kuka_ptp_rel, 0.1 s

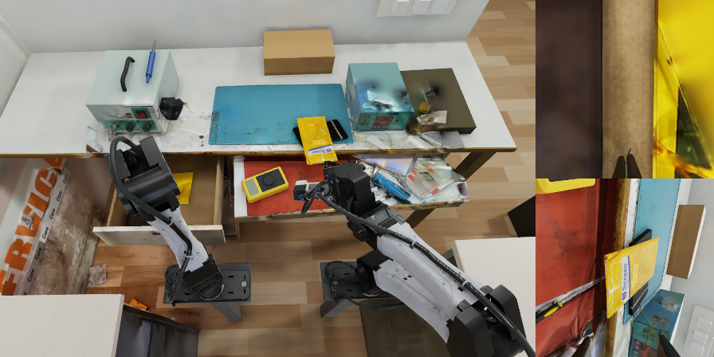R joints 27 43 19 -8 14 -81, 263 -113 133, 84 18 -51, 50 9 86, 43. L joints 28 110 45 -16 -14 -59, 255 387 -56, 3 30 -95, 100 -3 3, 0. Camera -162 43 871, 48 1 -87, -2 -100 -2

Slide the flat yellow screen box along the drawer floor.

R: PTP_REL {A1 -0.20, A2 -0.20, A3 -0.14, A4 -0.15, A5 0.30, A6 0.05}
R: GRIP(42.0)
